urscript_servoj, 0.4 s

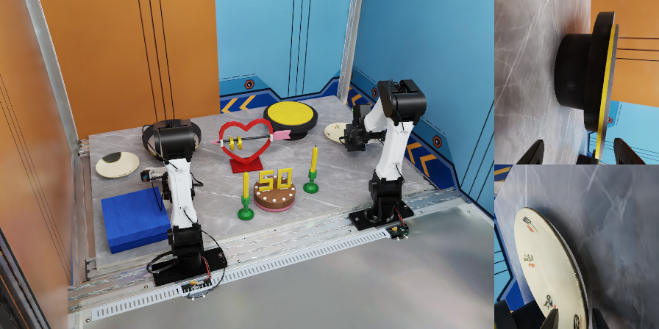R joints -14 92 31 20 1 91, 370 -400 28, 72 -20 -67, -64 18 -75, 28. L joints -8 101 18 67 0 -91, 391 257 68, 95 -11 -28, 28 -3 96, 60. Camera -760 404 920, 75 -26 -60, -33 -94 0
servoj([-0.2436, 1.5971, 0.5451, 0.3485, 0.0185, 1.5875]) # right
rq_move(178) # right
servoj([-0.1319, 1.7555, 0.3146, 1.1607, -0.0078, -1.5863]) # left
rq_move(94) # left

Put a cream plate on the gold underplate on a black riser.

servoj([-0.1310, 1.7473, 0.3059, 1.2469, 0.0022, -1.5866]) # left
